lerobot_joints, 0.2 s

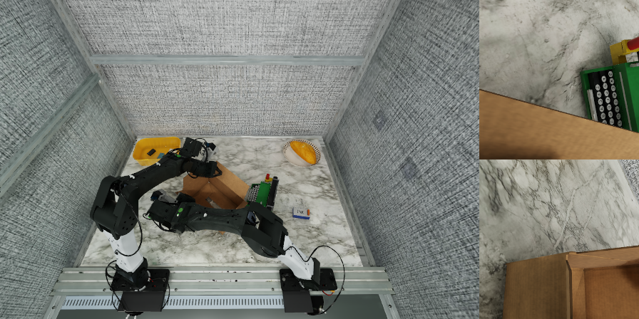R joints 73 127 104 -35 48 -5, 271 167 139, 81 13 -57, 55 -50 67, 3. L joints -24 107 79 -26 30 -15, 394 32 142, 26 -66 -70, -42 -73 54, 0. Camera -125 -52 873, 63 -1 -78, 0 -100 0
{"right_j1.pos": 73.1, "right_j2.pos": 127.0, "right_j3.pos": 104.5, "right_j4.pos": -34.9, "right_j5.pos": 47.9, "right_j6.pos": -5.0, "right_grip.pos": 3, "left_j1.pos": -24.1, "left_j2.pos": 106.9, "left_j3.pos": 79.2, "left_j4.pos": -25.8, "left_j5.pos": 29.9, "left_j6.pos": -15.1, "left_grip.pos": 0}

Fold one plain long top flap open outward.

{"right_j1.pos": 73.0, "right_j2.pos": 127.2, "right_j3.pos": 104.8, "right_j4.pos": -35.4, "right_j5.pos": 46.7, "right_j6.pos": -4.1, "right_grip.pos": 0, "left_j1.pos": -22.7, "left_j2.pos": 102.4, "left_j3.pos": 83.2, "left_j4.pos": -32.8, "left_j5.pos": 28.5, "left_j6.pos": -16.1, "left_grip.pos": 0}
